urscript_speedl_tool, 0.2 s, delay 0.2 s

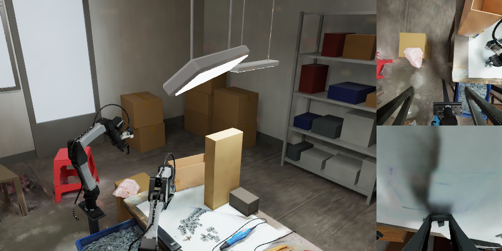R -154 1075 1458, -13 98 -16, 89 5 -46, 33. L -417 793 1673, 34 89 30, 65 1 -76, 93. Camera 1089, 0 35 94, 100 0 0

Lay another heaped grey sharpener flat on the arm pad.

speedl(in_tool([-0.003, -0.001, 0.000, 0.02, -0.01, -0.02]), a=5) # right
rq_move(195) # right
speedl(in_tool([0.000, 0.000, 0.000, 0.00, 0.00, 0.00]), a=5) # left
rq_move(0) # left
